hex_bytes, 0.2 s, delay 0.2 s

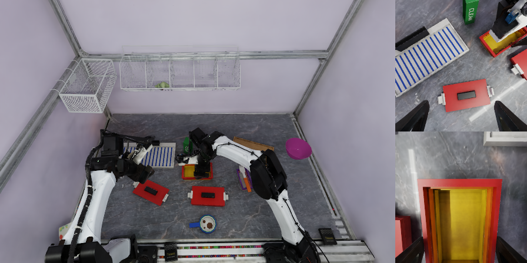R 8 850 467, -27 96 0, -1 0 100, 83. L -208 707 398, 32 82 47, 83 1 -56, 82. Camera 894, 1 77 64, 100 -1 0

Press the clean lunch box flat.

7EC80384C8008008003D6800800800800800800225
